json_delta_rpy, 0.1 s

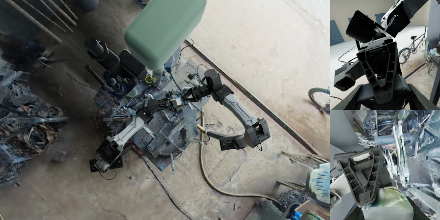R 306 -114 1030, -20 96 -20, -6 -22 -97, 55. L 310 -114 1043, 11 -99 -4, -98 -10 -17, 66. Camera 212 0 2073, 5 0 -100, -16 -99 -1

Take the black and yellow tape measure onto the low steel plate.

{"right": {"position": {"x": 0.1, "y": 0.0, "z": 0.3}, "grip": 0.37}, "left": {"position": {"x": 0.1, "y": 0.1, "z": 0.3}, "grip": 0.49}}
